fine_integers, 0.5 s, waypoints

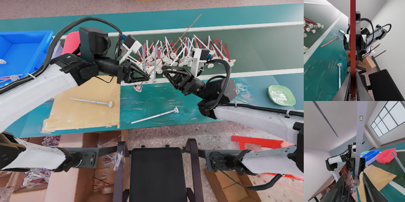R 322 -43 331, 26 89 38, 83 -1 -55, 38. L 314 29 301, -18 -96 -22, -82 3 56, 10. Camera 95 1 610, 37 1 -93, 1 -100 -1
32201,-4307,33105,-11879,-3959,-10685,3839,31369,2873,30123,15390,-9887,5435,973

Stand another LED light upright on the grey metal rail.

32813,-1477,32397,-12198,-3913,-10485,3866,31369,2873,30123,15412,-9897,5439,0
